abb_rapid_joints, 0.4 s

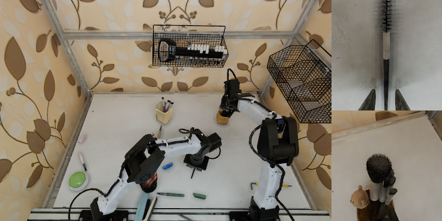R joints 7 116 93 -31 21 20, 526 -296 135, 60 -27 -76, -35 -93 6, 4. L joints -60 131 105 -61 0 -38, 223 -84 19, 2 -2 -100, -38 -92 1, 26. Camera -141 44 857, 66 1 -75, 1 -100 -1
T_ROB_R: MoveAbsJ [7.3,115.7,93.4,-31.0,20.8,20.0], vmax, fine, tool0;
T_ROB_R: g_MoveTo 4.4;
T_ROB_L: MoveAbsJ [-60.2,131.5,105.0,-61.0,-0.4,-37.8], vmax, fine, tool0;
T_ROB_L: g_MoveTo 26.0;

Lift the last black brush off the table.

T_ROB_R: MoveAbsJ [6.9,116.0,93.8,-30.1,18.9,20.3], vmax, fine, tool0;
T_ROB_R: g_MoveTo 0.0;
T_ROB_L: MoveAbsJ [-60.2,131.2,105.2,-64.0,0.6,-37.5], vmax, fine, tool0;
T_ROB_L: g_MoveTo 0.0;
